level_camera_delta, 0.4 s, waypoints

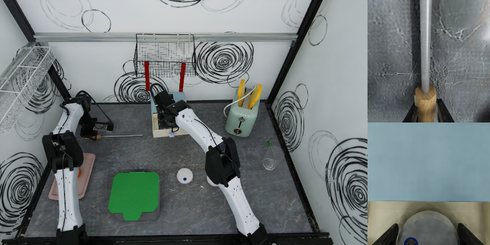R -49 764 625, -6 85 52, 99 0 13, 73. L -442 875 623, -1 100 3, 10 3 -99, 22. Camera 895, 1 77 63, 100 -1 0

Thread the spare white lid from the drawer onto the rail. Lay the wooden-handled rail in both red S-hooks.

R497405494533499505487 L501494499500500500478
